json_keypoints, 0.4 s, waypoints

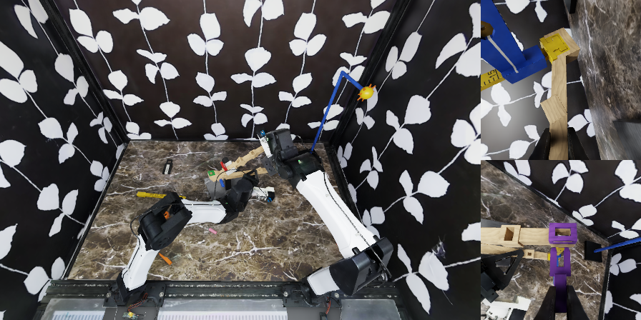R 386 -176 305, 76 0 -65, 35 -84 41, 11. L 430 -114 136, 91 -36 -18, -10 24 -97, 16. Camera -118 -48 892, 64 -1 -77, 0 -100 1
{"right": {"points": [295.0, -176.4, 383.8, 380.3, -163.0, 299.0, 391.3, -189.5, 311.8]}, "left": {"points": [320.7, -70.7, 157.6, 428.6, -110.0, 118.3, 432.2, -118.5, 152.8]}}

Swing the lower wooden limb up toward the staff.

{"right": {"points": [294.9, -176.4, 383.8, 382.2, -167.8, 301.3, 389.3, -184.7, 309.4]}, "left": {"points": [321.0, -71.4, 169.2, 429.4, -114.9, 131.8, 432.3, -121.3, 181.9]}}
